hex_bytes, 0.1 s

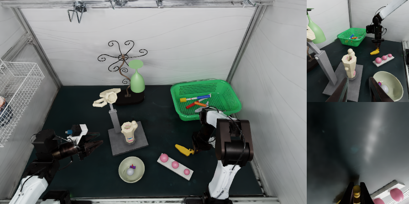R 221 859 402, -19 96 -22, 12 -20 -97, 12. L -228 654 359, 85 18 49, 50 0 -87, 38. Camera 878, 0 76 65, 100 0 0

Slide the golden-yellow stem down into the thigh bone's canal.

7BF7E178C8798607B5FFF7B47998227DF801724959
